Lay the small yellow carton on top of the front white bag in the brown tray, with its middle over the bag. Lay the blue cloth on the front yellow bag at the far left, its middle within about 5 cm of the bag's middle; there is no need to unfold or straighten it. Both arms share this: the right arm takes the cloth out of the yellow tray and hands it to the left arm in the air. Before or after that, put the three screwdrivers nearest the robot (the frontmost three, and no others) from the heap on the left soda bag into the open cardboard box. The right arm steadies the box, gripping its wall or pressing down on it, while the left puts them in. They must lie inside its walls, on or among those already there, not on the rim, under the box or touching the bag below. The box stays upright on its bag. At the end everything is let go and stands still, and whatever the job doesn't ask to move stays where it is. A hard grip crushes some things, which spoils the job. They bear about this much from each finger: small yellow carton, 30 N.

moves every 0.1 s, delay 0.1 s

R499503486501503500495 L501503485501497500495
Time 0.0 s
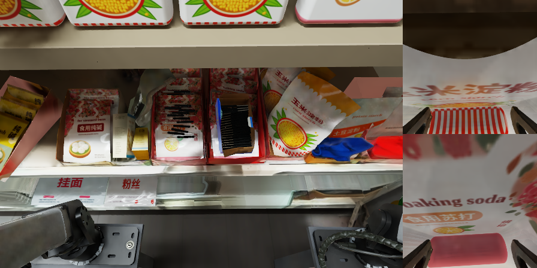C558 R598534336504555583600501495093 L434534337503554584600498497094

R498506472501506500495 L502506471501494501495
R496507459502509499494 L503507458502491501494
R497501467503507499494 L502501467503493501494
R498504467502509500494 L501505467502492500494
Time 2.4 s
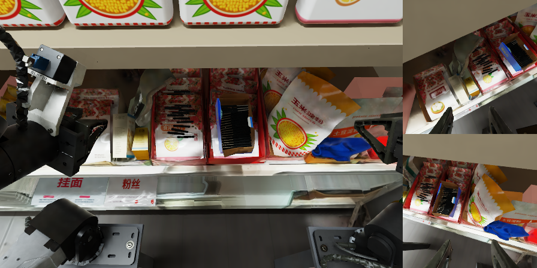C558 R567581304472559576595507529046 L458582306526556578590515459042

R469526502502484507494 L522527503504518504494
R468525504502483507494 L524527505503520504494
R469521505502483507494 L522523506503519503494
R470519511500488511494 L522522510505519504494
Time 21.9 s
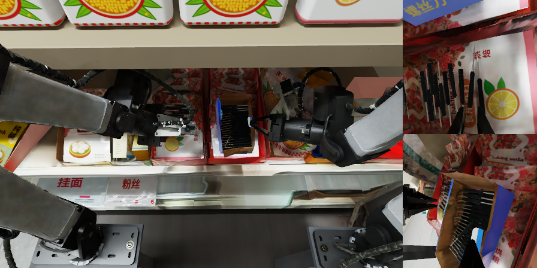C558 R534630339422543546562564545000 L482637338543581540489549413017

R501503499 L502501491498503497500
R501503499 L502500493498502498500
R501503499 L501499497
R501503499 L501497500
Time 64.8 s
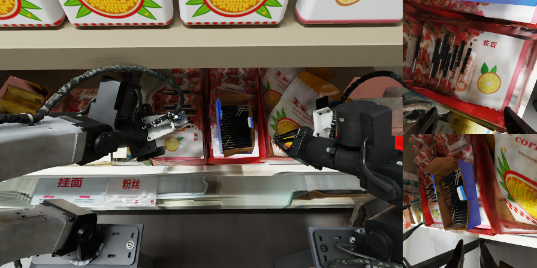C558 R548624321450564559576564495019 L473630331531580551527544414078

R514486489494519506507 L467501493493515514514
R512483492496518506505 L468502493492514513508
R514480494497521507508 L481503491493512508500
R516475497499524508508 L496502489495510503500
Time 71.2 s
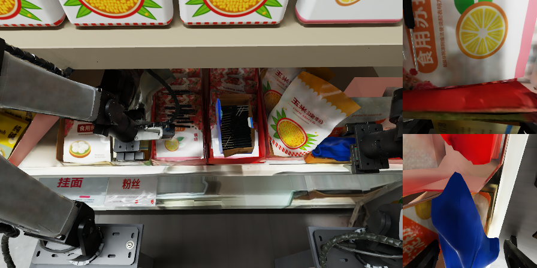C558 R596640323494592538504538408075 L461645333515595527501527404089

R499500500500501501494 L500500499500501500494
R499501499500501501494 L500500499500501500494
R499501498499501501494 L500500499500500500494
R499501498499501500494 L500500499500501500494
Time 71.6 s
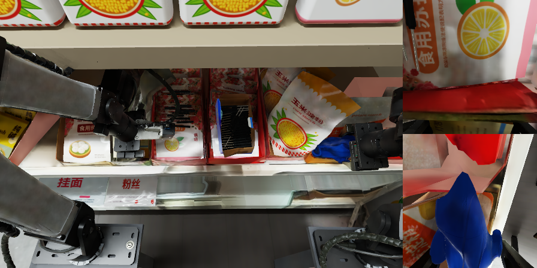C558 R596640323494592539504539408067 L461645334515595527501527404080

R499501498499501500494 L500500499500501500494
R499501498499501500494 L500500499500500500494
R500501498499501500494 L501500499500500500495
R500501498499500500494 L500500499500500500495
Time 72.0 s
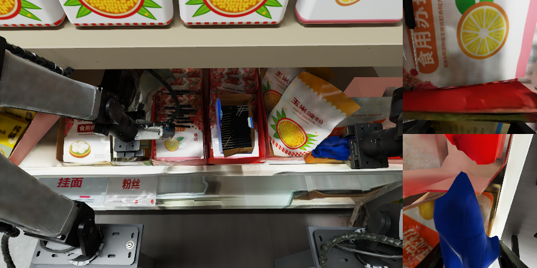C558 R596640323494592539503539408059 L461645334515595527501527404076

R500501498499500500494 L500500499500500500507
R500501498499500500494
R500501498500500500494
R500501499500500500494
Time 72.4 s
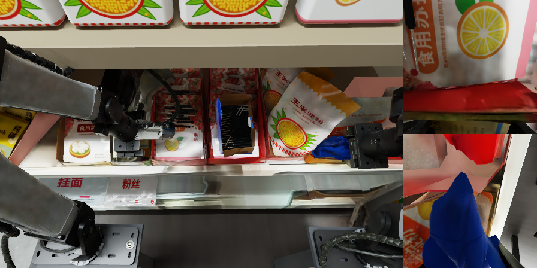C558 R596640323494592539503539408054 L461645334515595527501527404076

R500501499500500500495
R500501499500500500495
R500501499500500500507
hold
hold
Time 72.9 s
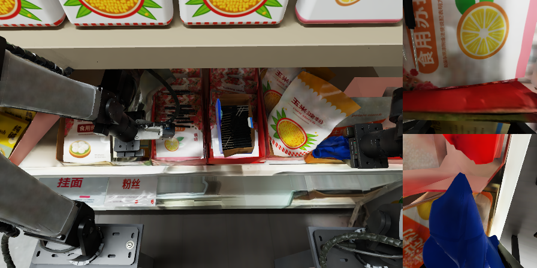C558 R596640323494592539503539408054 L461645334515595527501527404076

hold
R500485490505499498500 L499487498505500500500
R500469481511498496500 L499473496509500499500
R500455474515497494500 L497462488516500498500
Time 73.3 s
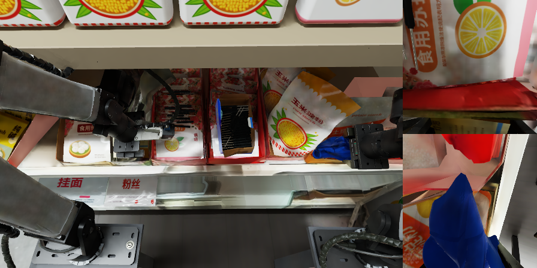C558 R596638322495591541503541409054 L461644333515595529501529404076

R498452471516496494500 L495457482520500498500
R483464468510491499500 L484464475519497497500
R468476466506487505500 L474469476518495497500
R454487472502483510500 L466481486512494496500
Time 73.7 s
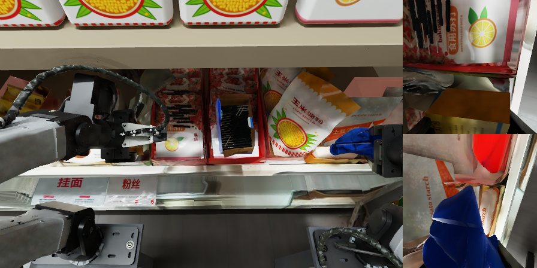C558 R597620316503578562507562422054 L458629327517584551504551414076

R448490478501482512500 L465490492507495496500
R449490484502482512500 L470496497503499495500
R450489490502483512500 L472499499501501495500
R452488494501484510500 L472497503502503494500
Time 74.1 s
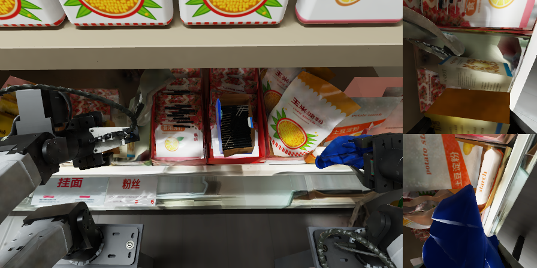C558 R583618310485576563516565425054 L443625324512579561516559421076

R454489497501485509500 L474496506502504494500
R457487500502487508500 L475494515503505496500
R460486505503490508500 L476492524504507498500
R461485509505490507500 L476492528504506500500
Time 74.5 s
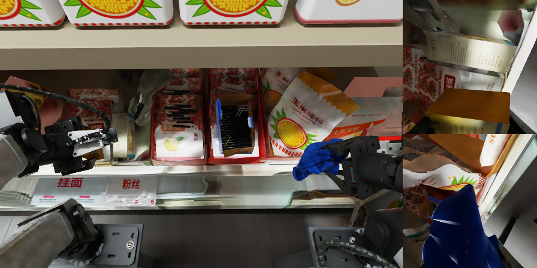C558 R566617306465576555527564428054 L433629323514582556523552418076

R460485512504491507500 L476496532503506502500
R458485514505492508500 L477500535501506504500
R456484514505492508500 L478504535499506505500
R454483516506494509500 L483505529500504505500
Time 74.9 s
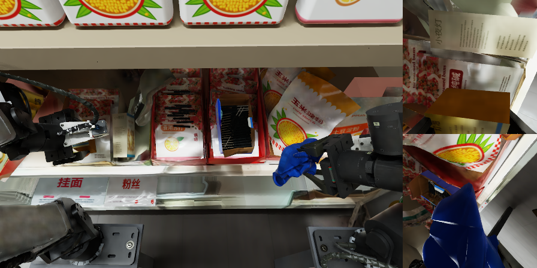C558 R554617305454575547535564432054 L426631330516584552519549415076

R452482518506496510500 L488504522501502505500
R450481519506498511500 L493505517501501503500
R462479519507500510500 L494502514
R460475520508500511500 L493499512
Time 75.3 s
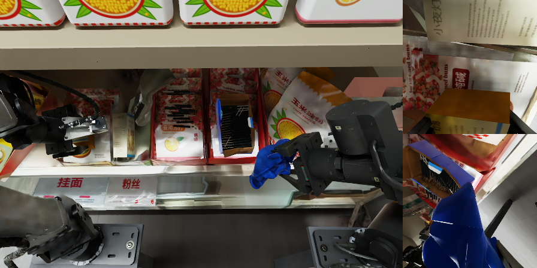C558 R541620306448576540539563433054 L424635334515586549516547413076

R455473520508499512500 L494495511503500502500
R446473519507496513500 L494495511503500501500
R457476517506498511500 L495495510
R457476516506498511500 L496495509
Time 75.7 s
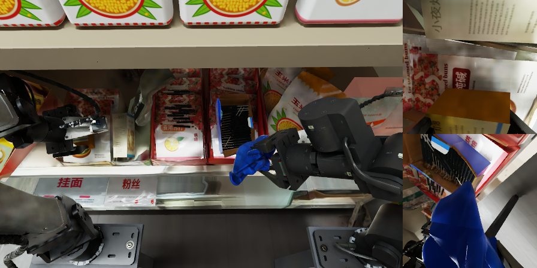C558 R530620308444573538539564434054 L423635335515586549515547413076

R453473515507497512500 L497496508
R446474515506495512500 L499498504
R456477514506497511500
R460476513505497511500
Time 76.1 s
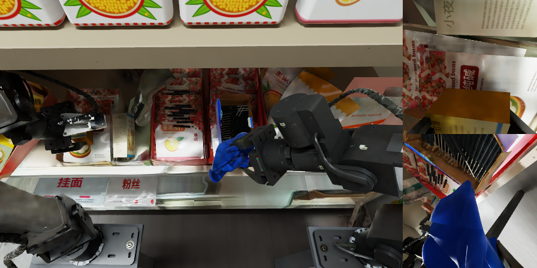C558 R519619310439571535539566435054 L422634337514585551515549414076

R464477511505497511500
R465479510504497510500
R468481508504497509500
R471481506504497509500
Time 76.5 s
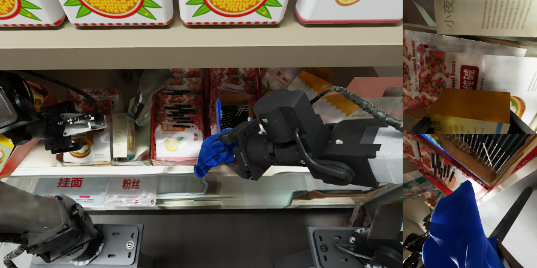C558 R512618312436568535538568437054 L422634337514585551515549414076

R473481506503497508500
R476481505503497508500
R476482505503497508500
R477483504503497507500
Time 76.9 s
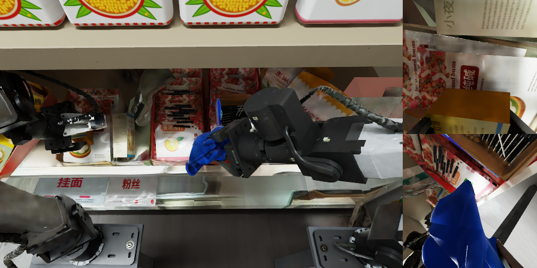C558 R508617313434567535537569437054 L422634337514585551515549414076

R477484503503497507500
R480483503503497507500
R483483503503497507500
R485484503503498506500
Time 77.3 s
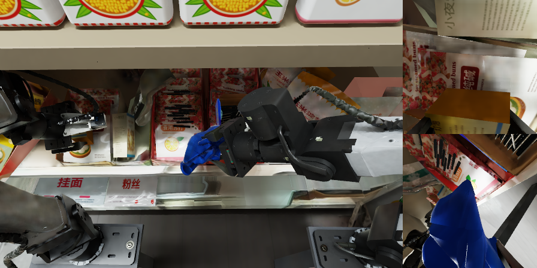C558 R505617313433566534537569438054 L422634337514585551515549414076

R486484503503498506500
R486485503503498505500
R487485503502498505500
R488487503502498505500
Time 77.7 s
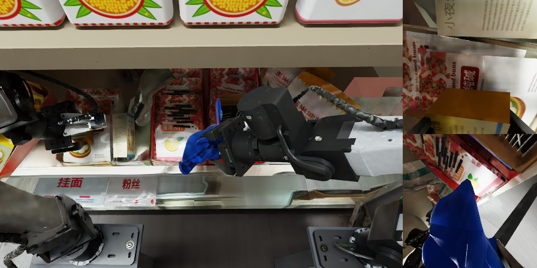C558 R504616313431565534536570439054 L422634337514585551515549414076

R493491502501499503500
R497497500
hold
hold
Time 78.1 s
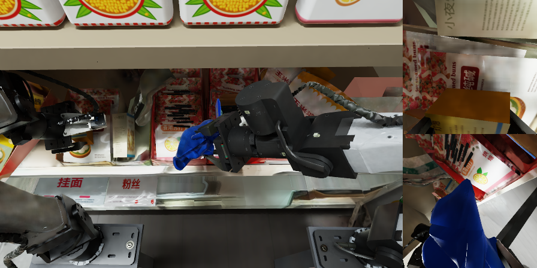C558 R501613314429561534534573440054 L422634337514585551515549414076

hold
hold
L500500500500500500515
L500500500500500500515
L500500500500500500510
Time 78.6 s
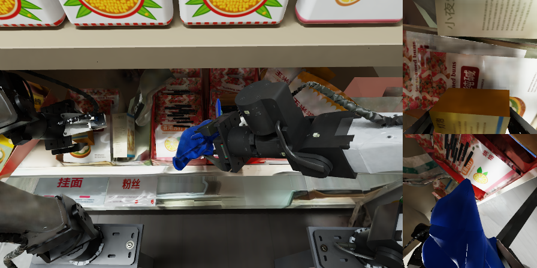C558 R501613314429561534534573440054 L422634337514585551515549414086

hold
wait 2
L498487491504501499500
L497473482508501497500
L505468472512500493500
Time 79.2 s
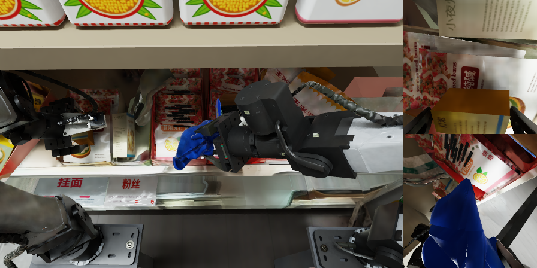C558 R501613314429562534534572440054 L422632336515584553516551415091

L518471465513500489500
L528484465509501487500
L538489470506499487500
L543488476504496489500
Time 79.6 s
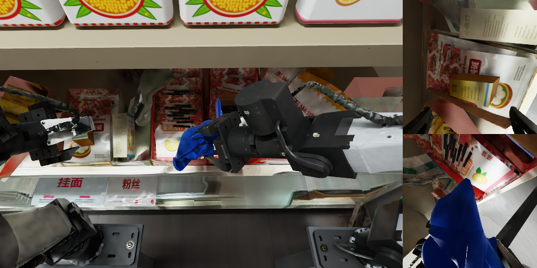C558 R501613314429562534534572440054 L423622328517574565522562424091

L543489479502494490500
L543490482500491491500
L541495483496487491500
L539499483494484492500
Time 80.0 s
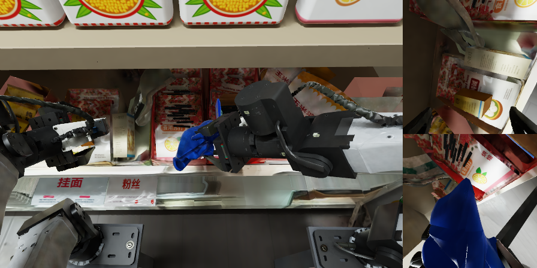C558 R501613314429562534534572440054 L438615324521566572526567431091

L534501482494483493500
L527504481494482494500
L522507482495482495500
L518506483498485496500
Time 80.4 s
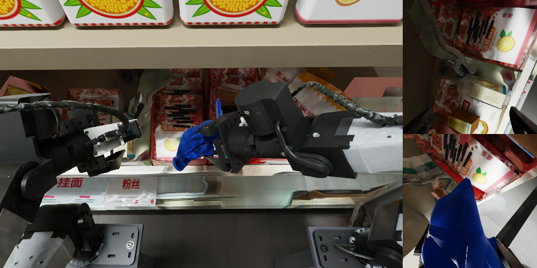C558 R501613314429562534534572440054 L456611318527564572530565430091

L516505486501487497500
L516503488504489498500
L503502496504487499500
L505499499506488499500
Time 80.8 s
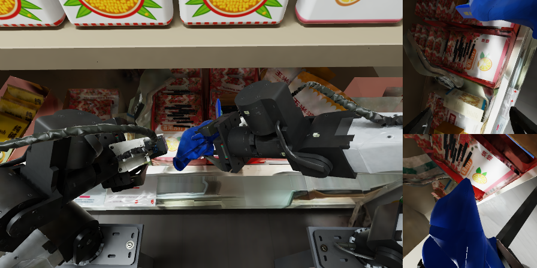C558 R501613314429562534534572440054 L470612310534564569529563427091

L508496500508488498500
L523496494509495498500
L528493497511495496495
L528488505513492494495
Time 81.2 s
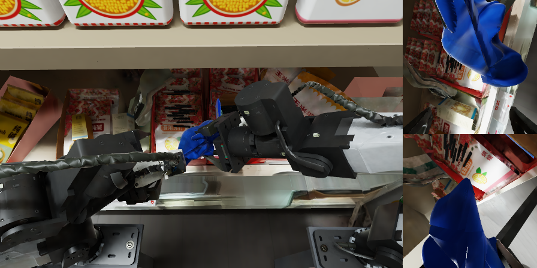C558 R501613314429562534534572440054 L479613305538563568524564427090

L528484509513492492500
L520482511512492491500
L519478514512492491495
L518476515511492491495
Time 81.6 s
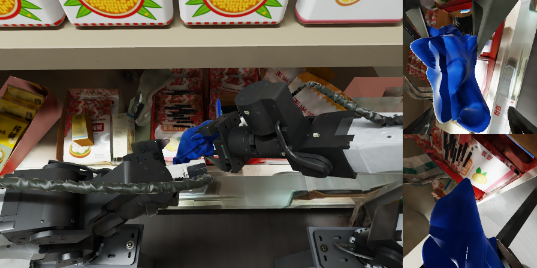C558 R501613314429562534534572440054 L487613303538560571524567430085

L519477514510493493492
L519476512510495493492
L517475511510495492492
L514477511509495492493
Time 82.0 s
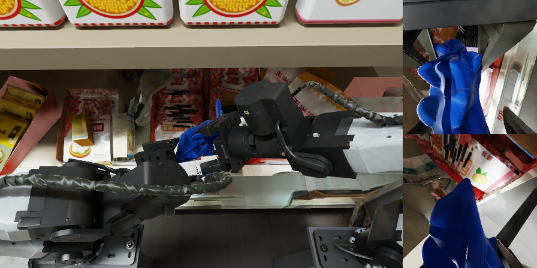C558 R502614314429562534534572440053 L492612305536557574525570433074

L514478510508496492495
R498497500 L515478508507497492500
R497497500 L514479507507498493500
R498497500 L513480507507498494500
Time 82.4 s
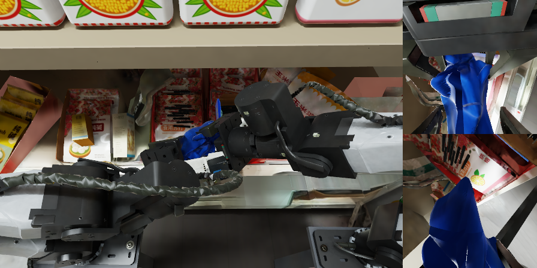C558 R502614314430563534535571439053 L494611306535554576527572436069

R498497500 L513481506506499494495
R498497500 L511481505505499494495
R499498501 L507484504505499495492
L505486504504499496492
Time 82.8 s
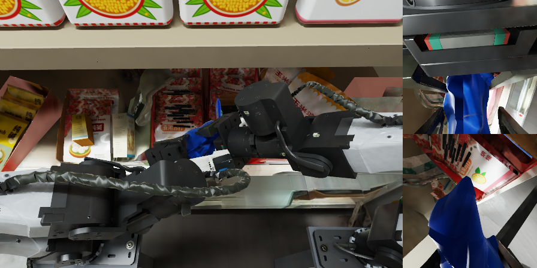C558 R501613314429562533534572440052 L497609307536552577528573438063

R501501500501500500507 L503487504504498496492
R502502500 L503488504504498496492
R502502500 L502489504504498497492
R503504499500500499507 L501491504504498498492
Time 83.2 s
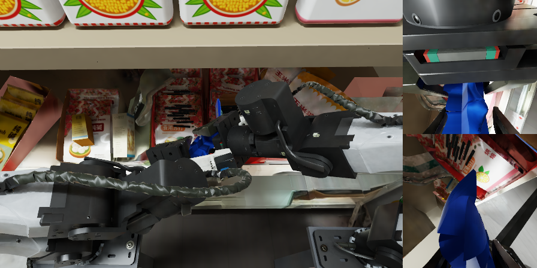C558 R501613314428561534533573441049 L498608307537551578529573438051

R503504499 L499493503503498499492
R503504499 L499496502502499499492
R503504499499500498507 L499497502501499499492
R503505499 L499498501500499499492
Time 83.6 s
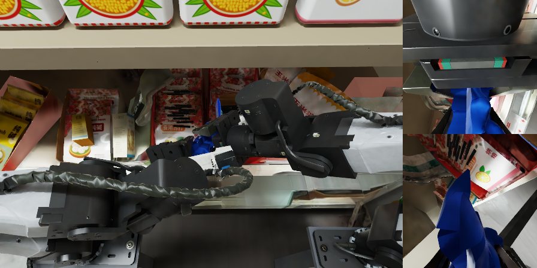C558 R500612314428560534533573441047 L498606307537548579531574440039

R503505499 L499499501500499500492
R503504499499500498507 L500499500500500500492
R503505498 L499499501500499500492
R503505498 L499499501500499500492
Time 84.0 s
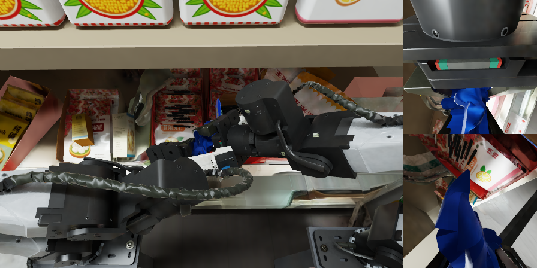C558 R500612314427560534533574441045 L498606307538548579531574440030

R503505498 L499499501500499500492
R503505498 L499499501500499500495
R503505498 L499499501500499499506
R503505498
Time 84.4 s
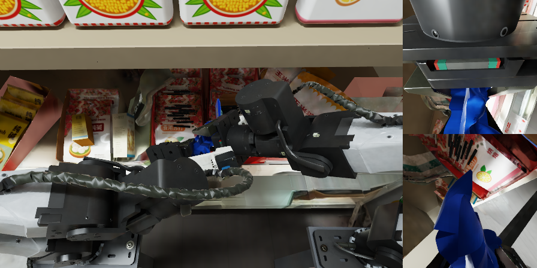C558 R500612314427560534533574441045 L498606307538548579530574440029

R503505498
R503505498
R503505498
R503504499
R502503499
R502503499
R502503499
R502503499
R502503499
R502503499
R501503499
R501503499
R501503500
R501503499
R501502499
R501503499
R501503499
R501502499
R501502499
R501502499
R501502499
R501502499
R501502499
R501502499
R501502499
R500502499
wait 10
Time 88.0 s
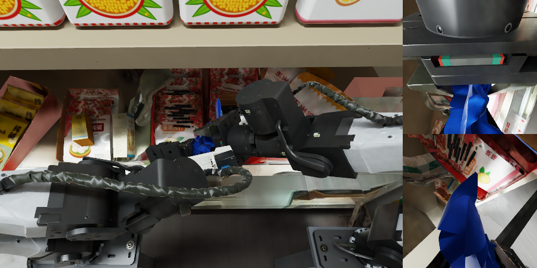C558 R501612315428560535533574441045 L498606307537549579531574440028

hold
hold
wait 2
L501500500500500500506
hold
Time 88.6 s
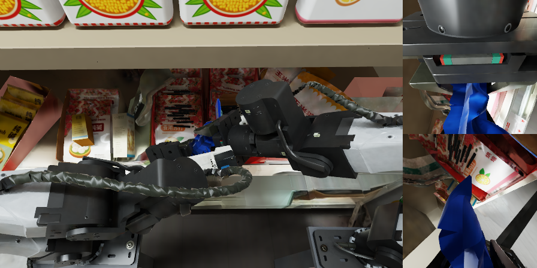C558 R501612315429561535533574441045 L498606307537549579531574440027

hold
hold
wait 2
R499501498
R499501498500499500535
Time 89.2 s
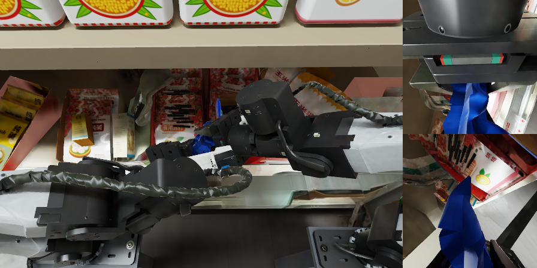C558 R501612315429561536533574441045 L498606307538548579531574440026

R499501498500499500535
R497497500500500502521
R494491503502501504500 L501503498
R494491503502501504500 L500503498
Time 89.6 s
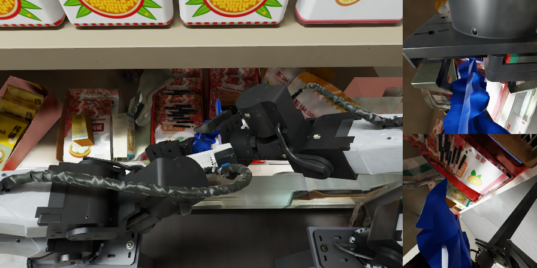C558 R503615313430564533537571440079 L498606308537547580533574441026

R494491503502501504500 L500503498
R505482498501501504500 L496502499
R516474493501500504500 L491502500498501501500
R522470490501500503500 L489502500497500501500
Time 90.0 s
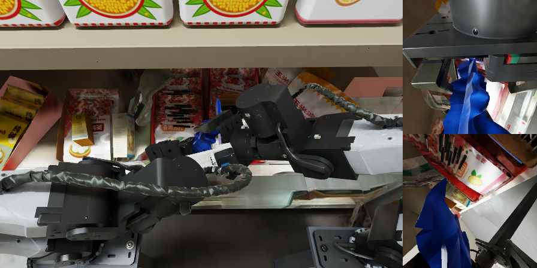C558 R503614313430563533536571440079 L498605308538546580534574441026

R530475491 L473504504495498502500
R534486491 L458508507493495504500
R539493490 L447510508491494505500
R529496492 L459518501491498508500
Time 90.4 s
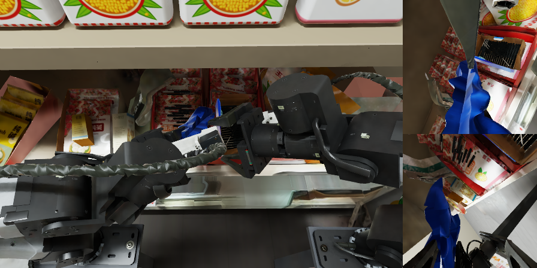C558 R512606311429561535533573441080 L491599312537543583546569444026

R526493494 L466524495488503509500
R527488498502499502500 L467529492485505511500
R533485500504499503500 L460526493484504508500
R524484501504499504500 L473525489485507507500
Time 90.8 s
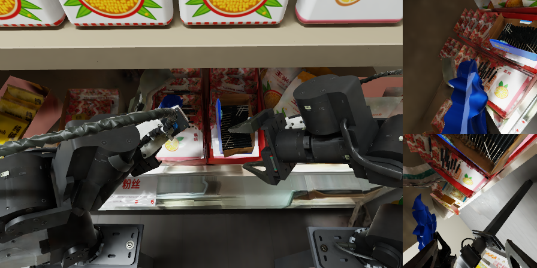C558 R522607308431565533535569437080 L476596316528544586555566449026

R511486501504498503500 L478523487485509505500
R501489501504497503500 L480524487485511504500
R497489502504498503500 L472518489487508500500
R497487505505499504500 L487514487489511499500
